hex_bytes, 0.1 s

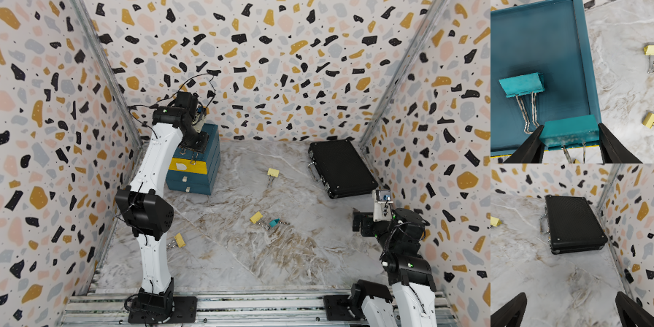R 417 664 385, 13 46 88, 98 -16 -5, 89. L -157 608 607, 8 88 47, 96 6 -27, 52. Camera 874, 2 75 66, 100 -3 0

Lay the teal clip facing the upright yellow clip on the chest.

8008008008008008000008307FC8177EB821848E00
